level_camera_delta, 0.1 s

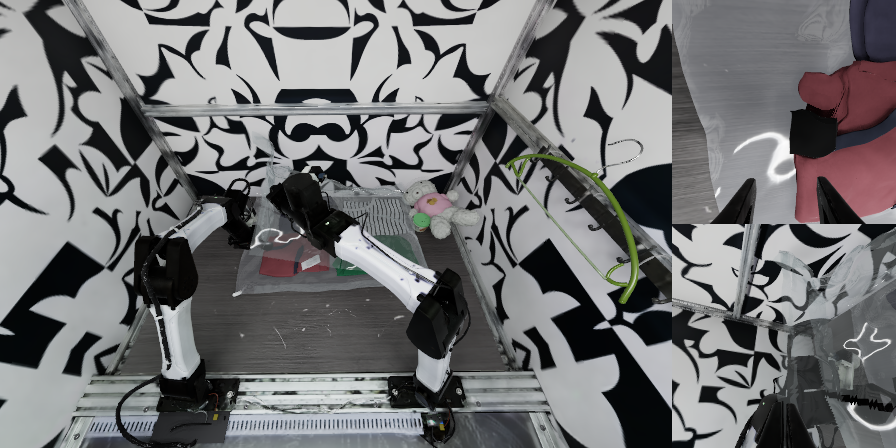R -162 448 477, -62 22 75, 39 92 4, 1. L -294 747 496, 18 98 10, 98 -19 2, 43. Camera 801, 0 78 63, 100 0 0

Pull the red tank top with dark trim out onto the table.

R537418490496496528499 L501502497499500499501
